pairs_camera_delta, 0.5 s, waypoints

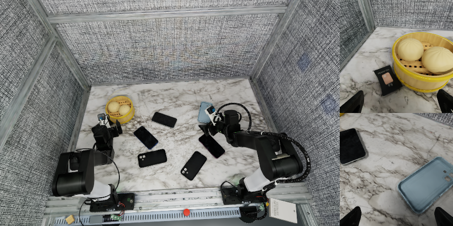R 203 47 978, -51 -23 83, 78 -54 32, 94. L -334 57 957, -24 -55 80, 97 -21 15, 94. Camera 921, -3 -55 -83

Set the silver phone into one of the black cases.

R: position x=-16 y=-3 z=-4 rotation rx=-0.1 ry=-3.0 rz=-3.6
